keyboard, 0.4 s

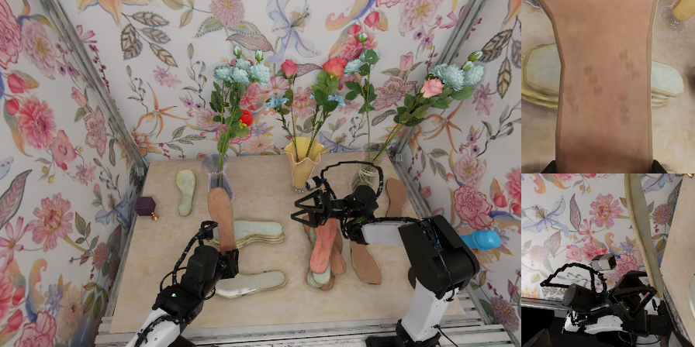R 95 663 422, -100 -5 -6, -5 100 8, 77. L -114 748 325, 28 60 75, 92 -39 -4, 56. Camera 883, -2 76 65, 100 2 0

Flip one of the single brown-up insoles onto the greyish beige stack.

L> d96 r35 w10 i3 e3 l31 x15
